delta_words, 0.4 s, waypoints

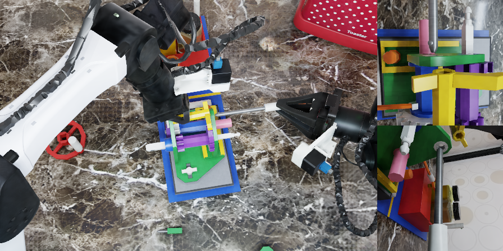R 169 726 313, -93 13 34, -5 -97 25, 14. L -16 701 288, 39 91 -15, 13 -22 -97, 13. Camera 853, -1 93 36, 100 1 0

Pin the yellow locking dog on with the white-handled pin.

R right 0 tipaway 0 close 14 L left 4 down 3 away 1 tipaway 1 close 13
